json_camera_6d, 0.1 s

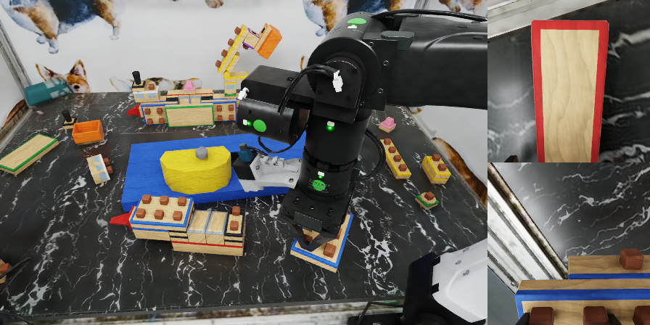R 95 92 426, 0 76 65, 46 -58 68, 45. L -503 162 548, -37 63 68, 24 -64 73, 57. Camera 505, 0 -74 -67
{"right": {"position": [0.095, 0.092, 0.426], "rotation": [-0.888, -0.294, 0.352, 0.459, -0.575, 0.677], "gripper": 0.045}, "left": {"position": [-0.503, 0.162, 0.548], "rotation": [-0.894, -0.440, -0.082, 0.245, -0.635, 0.733], "gripper": 0.057}}

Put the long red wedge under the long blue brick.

{"right": {"position": [0.095, 0.092, 0.426], "rotation": [-0.888, -0.295, 0.353, 0.460, -0.575, 0.677], "gripper": 0.000}, "left": {"position": [-0.503, 0.162, 0.548], "rotation": [-0.896, -0.439, -0.069, 0.255, -0.635, 0.729], "gripper": 0.017}}
